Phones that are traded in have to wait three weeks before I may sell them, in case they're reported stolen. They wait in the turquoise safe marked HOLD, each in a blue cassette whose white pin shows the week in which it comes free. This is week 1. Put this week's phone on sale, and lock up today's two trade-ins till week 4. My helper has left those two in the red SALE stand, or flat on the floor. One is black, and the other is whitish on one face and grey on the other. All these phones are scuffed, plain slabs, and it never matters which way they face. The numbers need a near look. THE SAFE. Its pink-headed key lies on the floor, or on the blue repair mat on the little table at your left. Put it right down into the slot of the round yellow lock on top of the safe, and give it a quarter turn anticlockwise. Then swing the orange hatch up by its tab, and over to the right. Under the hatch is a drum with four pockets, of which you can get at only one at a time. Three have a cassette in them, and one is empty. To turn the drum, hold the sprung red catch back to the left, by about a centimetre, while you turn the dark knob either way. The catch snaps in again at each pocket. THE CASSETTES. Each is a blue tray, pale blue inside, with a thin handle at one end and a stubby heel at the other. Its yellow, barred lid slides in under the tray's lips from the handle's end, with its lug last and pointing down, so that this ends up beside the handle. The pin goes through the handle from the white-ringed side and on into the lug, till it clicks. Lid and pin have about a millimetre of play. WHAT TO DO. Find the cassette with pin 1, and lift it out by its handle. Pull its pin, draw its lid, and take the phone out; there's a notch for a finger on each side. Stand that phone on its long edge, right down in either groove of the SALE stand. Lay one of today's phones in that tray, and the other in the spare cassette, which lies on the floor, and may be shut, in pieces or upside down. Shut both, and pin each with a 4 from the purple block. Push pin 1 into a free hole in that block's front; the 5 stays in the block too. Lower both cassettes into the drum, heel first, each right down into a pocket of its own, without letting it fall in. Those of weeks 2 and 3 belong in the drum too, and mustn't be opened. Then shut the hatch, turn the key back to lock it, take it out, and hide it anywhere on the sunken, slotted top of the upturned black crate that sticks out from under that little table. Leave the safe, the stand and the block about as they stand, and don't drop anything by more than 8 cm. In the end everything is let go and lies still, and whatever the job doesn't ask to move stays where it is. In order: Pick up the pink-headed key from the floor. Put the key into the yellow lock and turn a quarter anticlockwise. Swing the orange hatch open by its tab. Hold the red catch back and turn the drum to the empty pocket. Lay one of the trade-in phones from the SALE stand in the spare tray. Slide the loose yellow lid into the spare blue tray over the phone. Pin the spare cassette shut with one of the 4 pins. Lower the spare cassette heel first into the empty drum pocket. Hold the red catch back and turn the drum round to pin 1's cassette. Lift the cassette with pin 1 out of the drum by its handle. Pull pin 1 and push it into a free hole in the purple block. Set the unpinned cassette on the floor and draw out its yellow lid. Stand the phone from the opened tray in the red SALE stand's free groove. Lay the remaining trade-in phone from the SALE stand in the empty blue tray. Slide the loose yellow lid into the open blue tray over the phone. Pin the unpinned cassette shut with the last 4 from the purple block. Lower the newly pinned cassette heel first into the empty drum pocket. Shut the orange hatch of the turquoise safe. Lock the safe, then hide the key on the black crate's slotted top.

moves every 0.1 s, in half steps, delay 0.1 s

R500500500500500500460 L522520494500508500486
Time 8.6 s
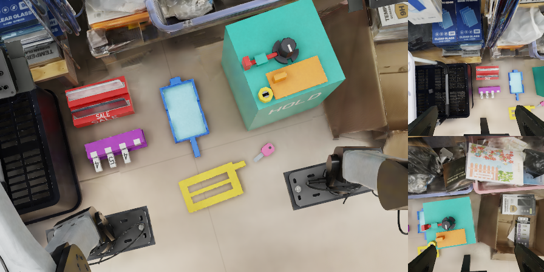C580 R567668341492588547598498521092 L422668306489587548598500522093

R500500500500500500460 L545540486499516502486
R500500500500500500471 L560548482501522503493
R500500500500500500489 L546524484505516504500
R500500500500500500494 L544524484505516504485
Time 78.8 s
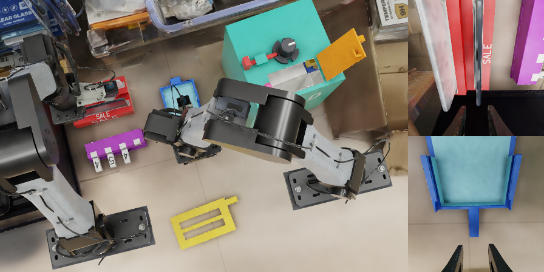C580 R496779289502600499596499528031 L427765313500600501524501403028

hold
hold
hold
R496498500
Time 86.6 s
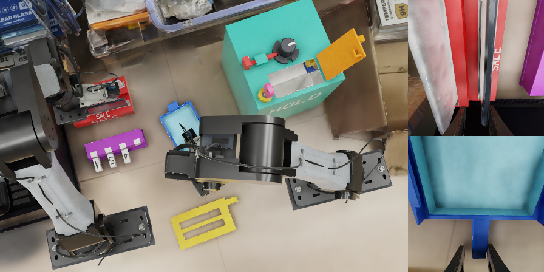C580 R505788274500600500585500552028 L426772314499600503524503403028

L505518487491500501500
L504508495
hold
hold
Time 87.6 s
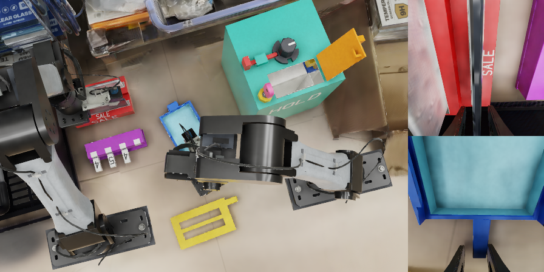C580 R505788274500600500585500552028 L427774312499600499525499403028

hold
L499500502500500500473
L500500504502500501473
L501500503502500501493
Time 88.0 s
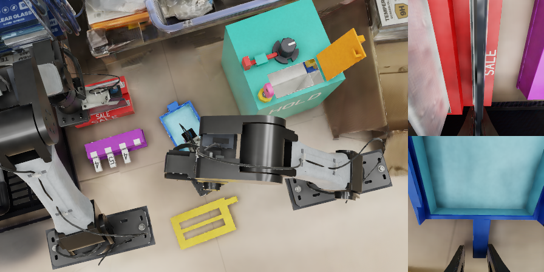C580 R505788274500600500585500552028 L427774313499600499525499403007

L501500503501500498495
L500500500500500500495
L501500503502500501495
R500492500 L500494504
R500482500 L501488503
R500472500 L500482504
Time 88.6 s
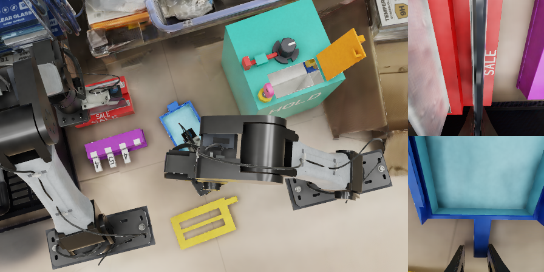C580 R505787274499600500585501552028 L427774312499600499525499403007

R503468499 L500474506
R505452504496498500500 L500464506
R507436509492496503500 L500454506
R501426518487490510500 L500444506
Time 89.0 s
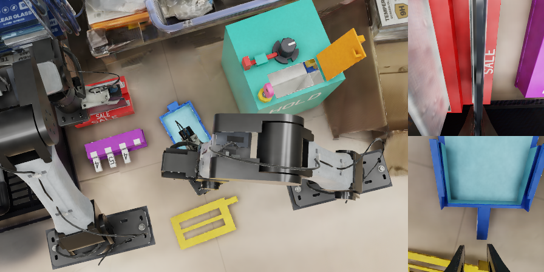C580 R503780274498600499585502553028 L427773312499600498525498403007

R497424529483488515500 L500440504506502500495
R498428532479484515500 L501440503507502499495
R503454519483484510500 L500452504507502499495
R498454514482482512500 L506452507515506500495
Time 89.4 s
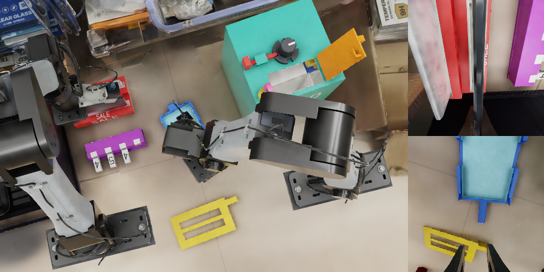C580 R502766279491599492583512555028 L427766311499600497525497403007

R496444516479482513500 L514448502520512500495
R484426528477482519500 L522440494522516498495
R470438524483484521500 L522454494519514497495
R466436525483482525500 L525458493521516496495
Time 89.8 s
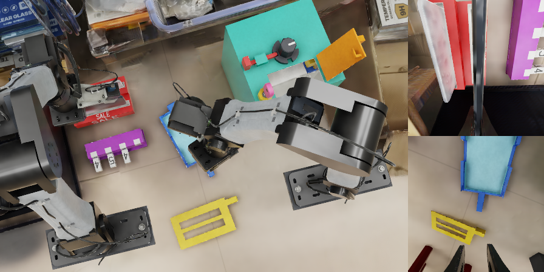C580 R504757282488597481579521558028 L428760311498600503522504402007

R473432523479480524500 L529456488524518495495
R472418532478480526500 L535448484528522494495
R465434527485484526500 L528458494524520495495
R466432525484482528518 L531460493524520495495
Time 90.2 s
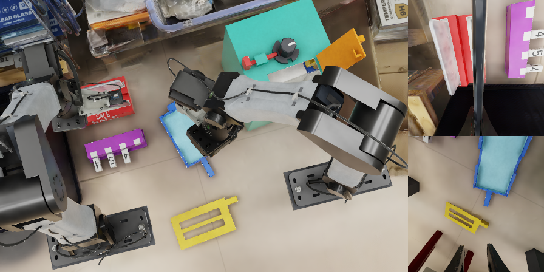C580 R502747286482594470573533560028 L431753309499599514515514402007

R474428526479482524518 L532460490524520495495
R470414535478482528509 L539452484528524494495
R468434530487484527500 L531460493524520495495
R470438526484484528516 L532464492524520495495
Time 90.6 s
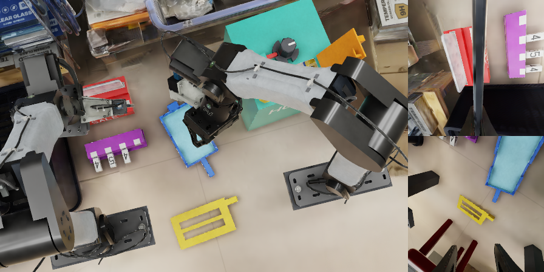C580 R500735290477589460566545560045 L435747308500597525507525403007

R477434525479484524516 L533464488524520495495
R472422536478484528508 L537456483528524496495
R470448531483486525500 L532462492523520497495
R469446528480484526516 L538456488526524496495
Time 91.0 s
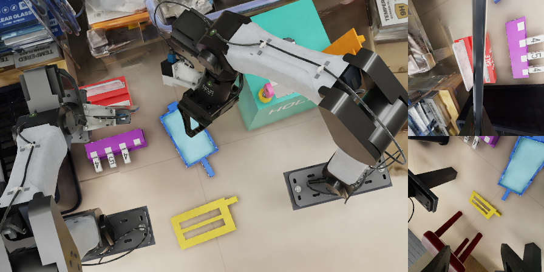C580 R498723294472582450558556560060 L438741306503593536499536407007

R471434527474482526515 L546450478531528493495
R463460515481486525522 L553436472537534494495
R456498497490490524515 L557432472540536493495
R470516490492494514507 L559434473539538495495
